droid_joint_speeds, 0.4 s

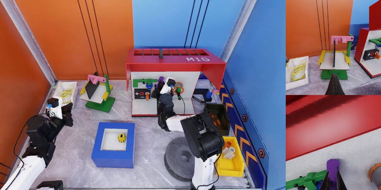R joints 23 110 54 62 25 18, 509 -166 230, 100 -3 9, 0 -94 -35, 12. L joints 3 52 26 22 18 2, 339 268 257, 96 -26 -8, -26 -97 0, 0. Camera -127 -58 873, 65 -1 -76, -1 -100 0

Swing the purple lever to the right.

[-0.05, 0.02, -0.05, 0.05, -0.01, 0.47, 1.00, 0.00, 0.00, 0.00, 0.00, 0.00, 0.00, 1.00]
